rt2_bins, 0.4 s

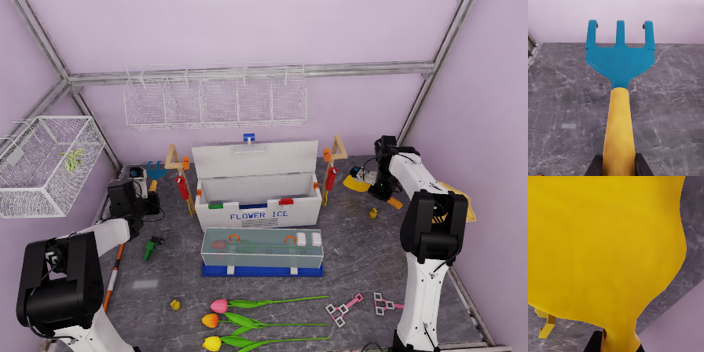R 486 -418 72, 17 -26 -95, 70 -64 31, 20. L 503 361 105, 84 3 -54, 3 -100 -1, 23. Camera -62 11 809, 67 -3 -74, -5 -100 -1

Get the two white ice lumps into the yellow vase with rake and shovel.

0 97 147 136 134 123 102 255 118 130 161 131 127 125 255
